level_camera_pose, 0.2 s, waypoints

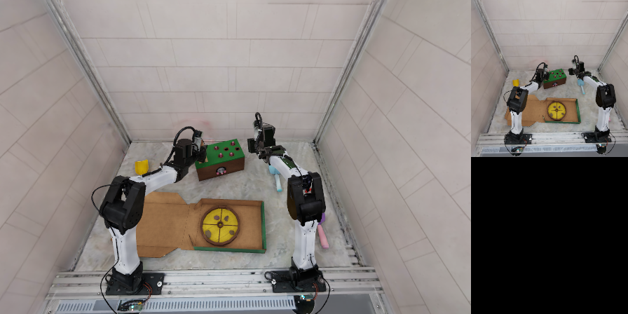R 104 719 708, -20 55 81, -97 0 -24, 59. L -154 719 674, 32 33 89, -93 -5 36, 30. Camera 893, 1 77 64, 100 -1 0
R526680427480555581403500476059 L461680419532533589407495536030

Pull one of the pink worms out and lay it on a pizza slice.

R516678421467554578408499462034 L472675417538530587417469547030
